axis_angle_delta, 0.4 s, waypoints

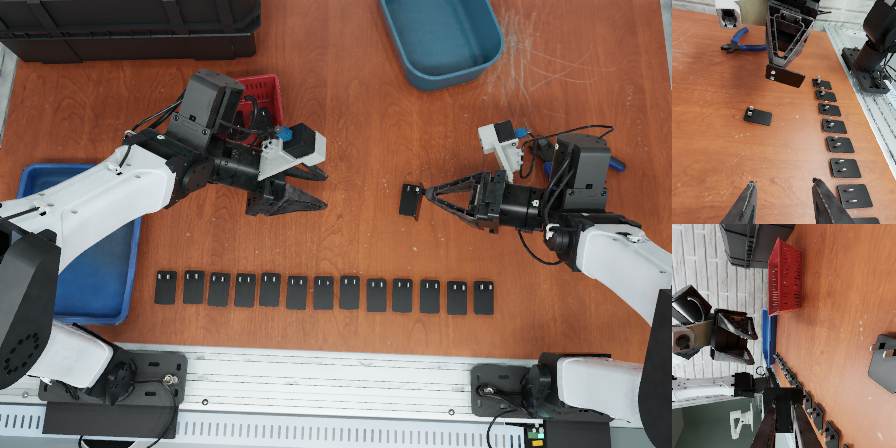R 258 -138 111, 20 94 -27, 4 -29 -96, 14. L 255 26 121, -7 -89 -46, -99 1 14, 37. Camera 8 4 855, 26 -1 -96, 4 -100 2

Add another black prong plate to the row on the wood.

right position: -2.8 -2.9 -0.8; rotation: -0.98 0.17 -0.05 15.8; gripper: 0.6
left position: -1.1 4.2 0.5; rotation: 0.59 0.17 0.79 22.3; gripper: 3.0
